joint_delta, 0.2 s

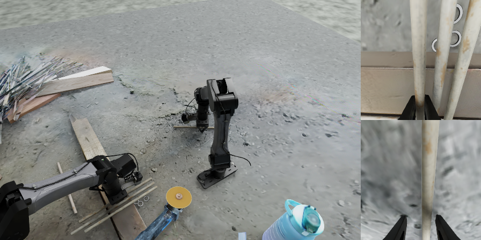R joints -21 107 60 -45 2 -77, 281 -505 12, -4 0 -100, 83 -55 -3, 41. L joints -75 116 91 -66 0 11, 105 37 76, 1 3 -100, -100 -8 -1, 13. Camera -294 -22 902, 58 -34 -74, -51 -86 0

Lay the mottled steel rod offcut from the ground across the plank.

R499502500517498503499 L499500492504501494487
